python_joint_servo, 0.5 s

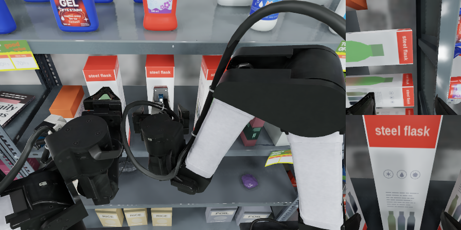R joints 63 116 38 72 63 5, 312 57 -182, 100 1 -5, 1 -100 1, 91. L joints -54 23 5 16 -60 -87, 227 166 -99, 99 11 -2, 2 -8 100, 70. Camera -127 48 200, 73 -4 -68, -4 -100 2
right.servo_j([1.101, 2.028, 0.658, 1.254, 1.093, 0.087])
right.gripper.move(0.091)
left.servo_j([-0.949, 0.396, 0.080, 0.279, -1.053, -1.512])
left.gripper.move(0.070)

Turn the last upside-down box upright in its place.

right.servo_j([0.937, 1.552, 0.255, 0.892, 0.844, 0.228])
right.gripper.move(0.069)
left.servo_j([-1.057, 0.439, 0.063, 0.410, -1.177, -1.496])
left.gripper.move(0.069)
